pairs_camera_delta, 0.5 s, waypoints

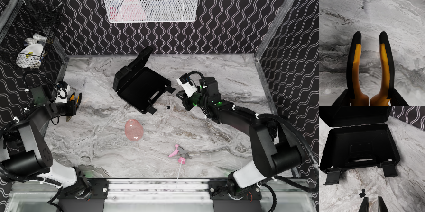R 92 -53 871, -60 -25 76, 71 -61 37, 12. L -415 1 912, 7 -11 99, 100 2 -6, 49. Camera 852, -2 -51 -86

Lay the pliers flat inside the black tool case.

R: position x=+3 y=+1 z=-9 rotation rx=+0.5 ry=-0.2 rz=-1.0 grip=-1 | L: position x=-1 y=-12 z=-14 rotation rx=+2.1 ry=-0.3 rz=+0.7 grip=-13
